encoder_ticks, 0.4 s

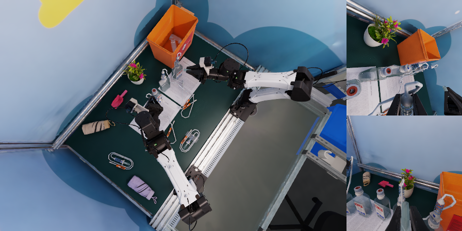R joints 18 66 33 31 -10 -1, 360 -158 273, 89 46 -3, 46 -89 0, 11. L joints -22 89 75 -14 22 -46, 411 70 279, 62 -66 -43, -15 -63 76, 17. Camera 211 167 941, 11 -14 -98, -80 -60 0
2251,2796,2425,2403,1933,2039,11,1802,3057,2906,1889,2304,1520,17

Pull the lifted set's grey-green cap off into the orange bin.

2138,2892,2526,2387,1825,2032,5,1788,3088,2877,1986,2282,1622,0
